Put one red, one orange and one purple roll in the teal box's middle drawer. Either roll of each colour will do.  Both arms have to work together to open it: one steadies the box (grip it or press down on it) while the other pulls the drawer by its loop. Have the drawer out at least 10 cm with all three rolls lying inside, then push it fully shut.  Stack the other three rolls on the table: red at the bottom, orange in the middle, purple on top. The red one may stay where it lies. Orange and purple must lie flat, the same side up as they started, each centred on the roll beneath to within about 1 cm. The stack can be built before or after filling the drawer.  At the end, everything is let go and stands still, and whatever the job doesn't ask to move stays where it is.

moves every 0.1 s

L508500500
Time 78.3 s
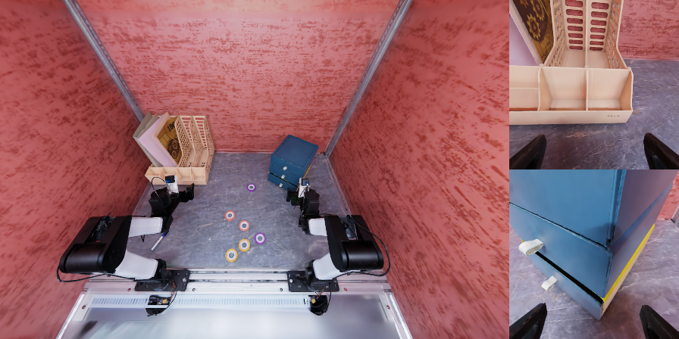C551 R561675361496537593600501504088 L413669363509531595599491494087

L516500499500502500500
L530500498500503500500
L538499498500503500500
L538499497500502500500
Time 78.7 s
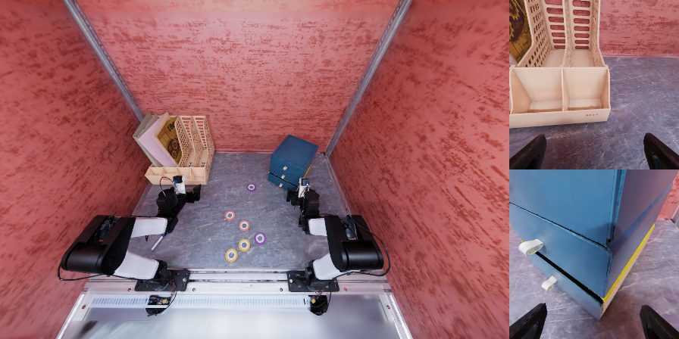C551 R561675361496537593600501504088 L424669362515531594599492487087

R500495498 L536499498500501501500
R500491495499500500500 L534498499501500501500
R500486493 L537497500501500500500
R500486494 L525496503
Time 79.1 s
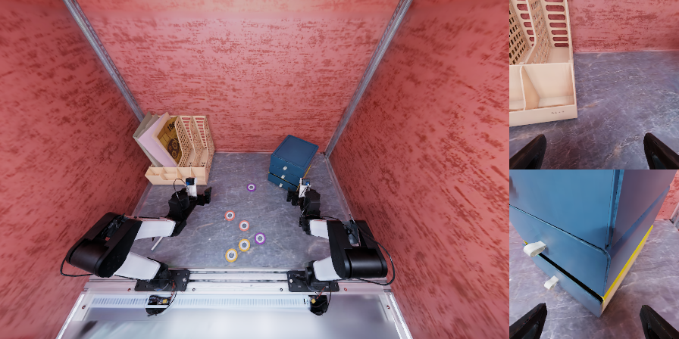C551 R561672360496537593600501504088 L438670360520532593598493481087

R500481490497500500500 L525494505502499499495
R500477485494500500500 L529494505502499500495
R500466481494500499500 L538495504502501500500
R499472488496500499500 L529495504
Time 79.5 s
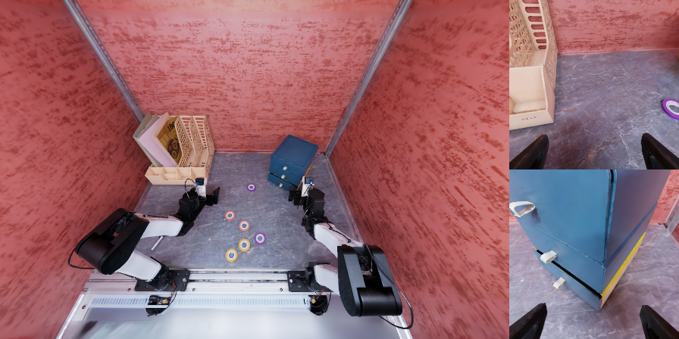C551 R561662356496537593600502504088 L449670360524531592597494477083

R500476487493500499500 L526495504501499499492
R500480483490500499500 L529495504501499499492
R500469480490500499500 L539495503502501500495
R499471485494499499500 L531496502
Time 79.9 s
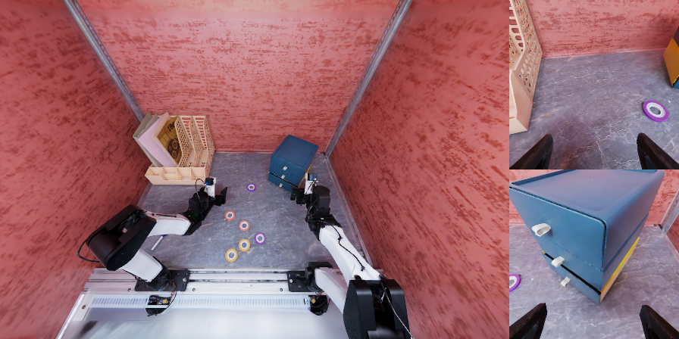C551 R562653352496542591600502503088 L460669359527530591596495473075

R499472485493499499478 L528498503501500500489
R499477483490499499478 L531497503501499500489
R499467481490500499489 L540496503501500500494
R499468485494500499500 L531497502
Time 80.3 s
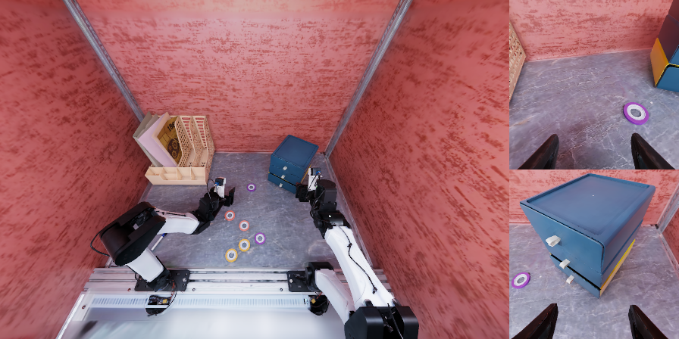C551 R562643348496547588600502503066 L472668359530530591595496470064

R499468489493499498471 L529498502501500500490
R498471492491499498471 L530500502501500500490
R498463495491499498485 L539499502501501500495
R498471496493499499500 L532498500
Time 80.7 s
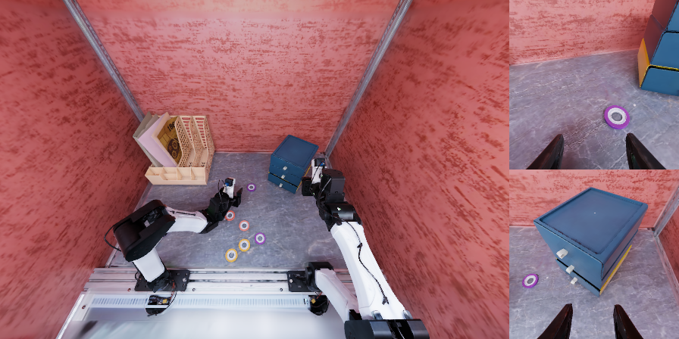C551 R561631348496551586600502503038 L483669359533529590594497466055

R497480506492499499473 L531497501502501499493
R497488518490499499473 L532499502502500500493
R496483529491499499486 L540500503502501500500
R496483521495499499500 L533499500
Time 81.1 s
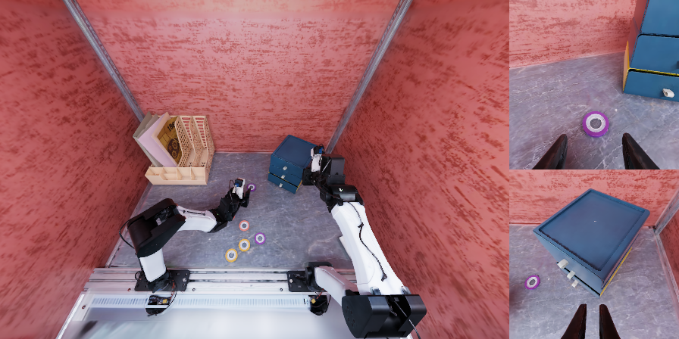C551 R561626355496559581600502503011 L494668358536527589593497463049

R496487522496499499489 L532498500501501500500
R497493527496499499489 L532499501501501500500
R497495539495500498500 L541500502501501501500
R497497529496500499500 L532502500
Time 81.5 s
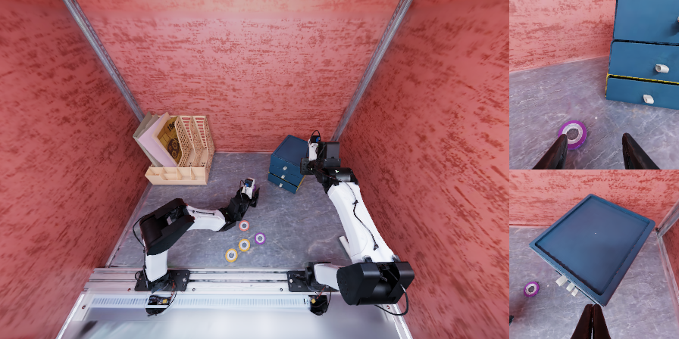C551 R560625365496563577600501504000 L506667358540526588591498460049

R497497529497500499500 L532502499501501501500
R498496530497500499500 L533502500501501501500
R498496538497500499500 L539502500502502501500
R498500530 L532502499
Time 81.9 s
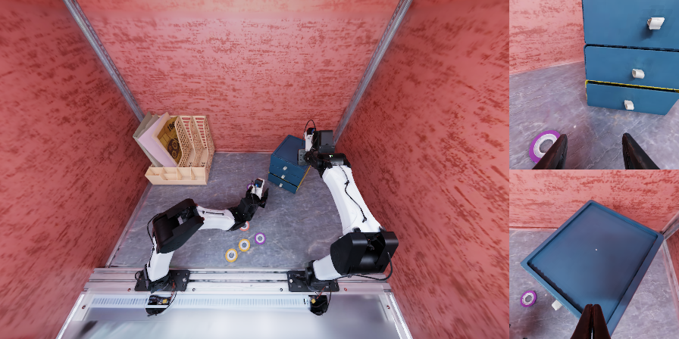C551 R559626376496566575600501504000 L517667358543524587590497457049

R499502522497500499500 L526503499501501502500
R499499517 L521503501
R499496519499500499500 L522502501501500502500
R499497517 L520503500
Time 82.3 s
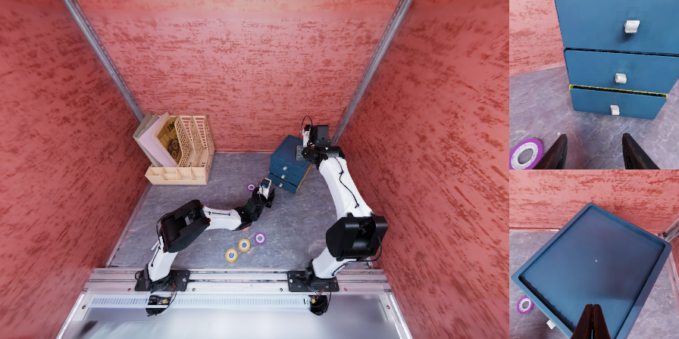C551 R559627382496568573600501504000 L524667358544523587589498455049

R499499514 L516504499501501503500
R499499511 L513504500501500503500
R499498510499500499500 L511504501
R499497510 L511503500
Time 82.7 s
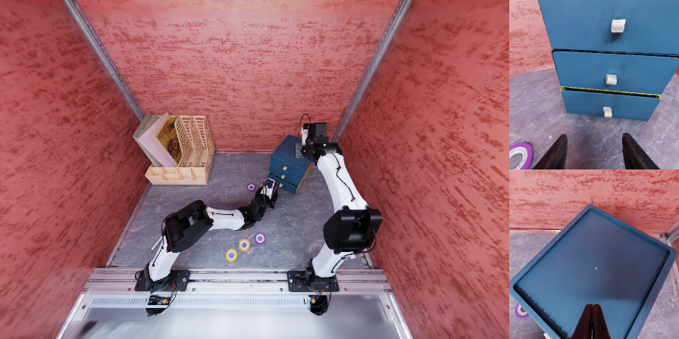C551 R559628386496569572600501504000 L528667357545524586589498454049

R499498510 L511503500501500502500
R500499509 L510503500
R500499507 L508503500
R500497505 L506503500
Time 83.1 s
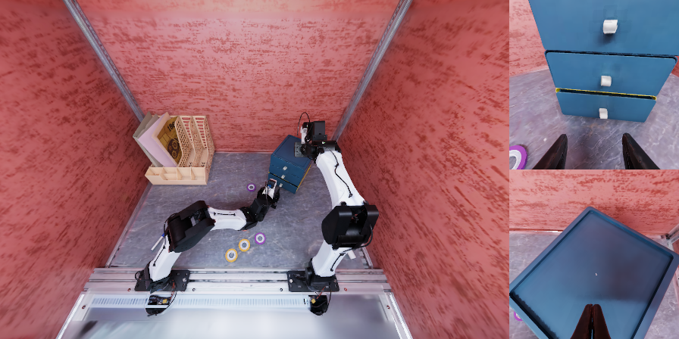C551 R559629388496570571600501504000 L530667357545523586589499454049

R500496503 L504503500
R500495503 L504503500
R500495503 L504503501
R500496503 L503503500
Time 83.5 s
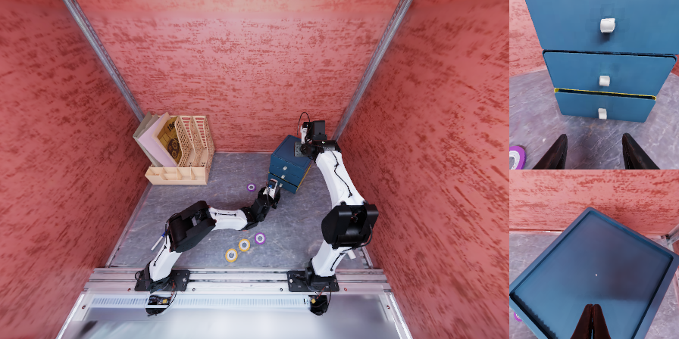C551 R559629388496570572600501504000 L530668357545523586589499454049

R500497502 L501502500
hold
hold
hold
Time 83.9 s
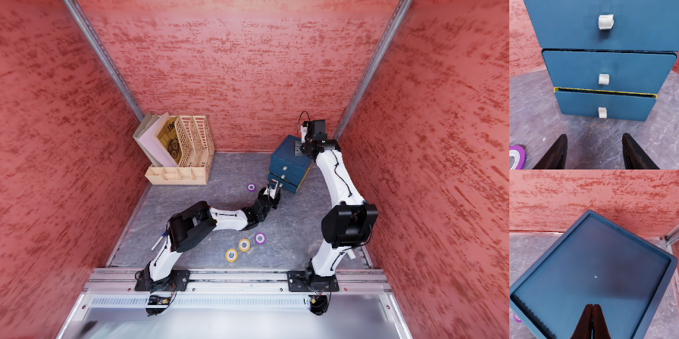C551 R559628389497570572600501504000 L531668357544524586589501454049

hold
hold
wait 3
R504504504499501499500 L505498507500503500500
R508509508 L510497513501505500500
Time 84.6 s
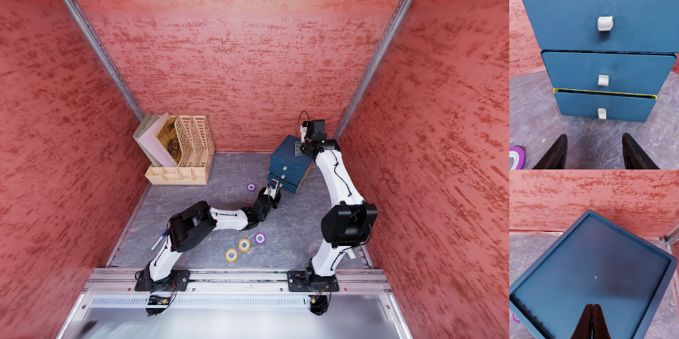C551 R559628389497570572600500504000 L532667358545523586589500454049

R511518511499502499500 L518495523500509500500
R513525512 L521496530500512500500
R512523510 L521499534499511501500
R511522506 L521502532499509502500
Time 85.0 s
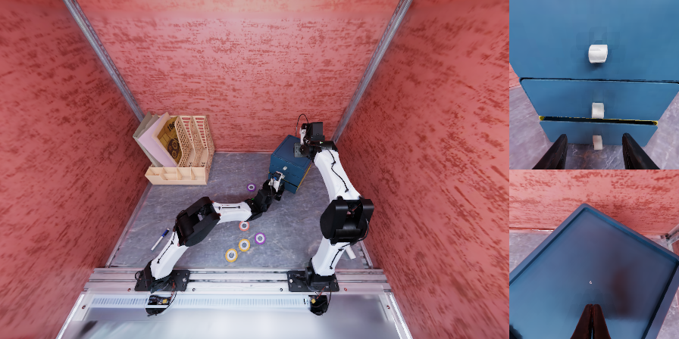C551 R561634392498571570600499503000 L538664368551520583585499448049

R507517504 L520506524498507502500
R505513503 L518508517498506503500
R505510503 L512510511498504503500
R505510502 L508508509498503503500
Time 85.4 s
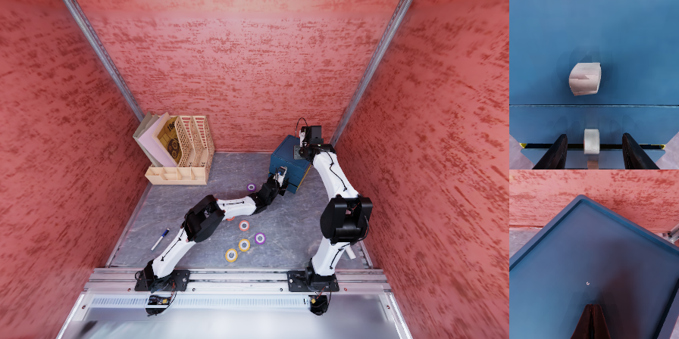C551 R561638392498571570600499503000 L544665374554521581583500445049

R505510501 L502506507498502502500
R505510500 L500504505
R505509500 L498503504499501501481
R505512498 L499502503499501500481
